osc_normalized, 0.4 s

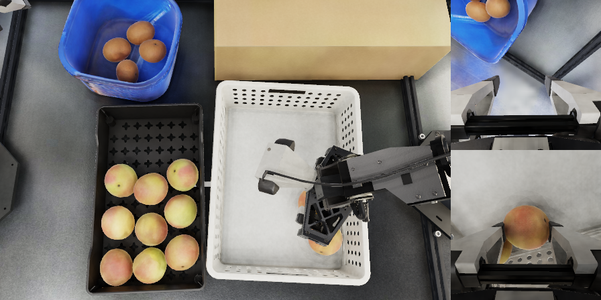R -34 -176 35, 0 -2 -100, 92 -39 1, 50. L 246 324 182, 43 -25 -87, -34 85 -41, 61. Camera -127 -1 691, 28 -3 -96, -1 -100 2

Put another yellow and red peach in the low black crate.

[-0.001, 0.003, 0.460, -0.002, -0.003, 0.007, -0.43, 0.000, 0.000, 0.000, 0.000, 0.000, 0.000, -0.99]
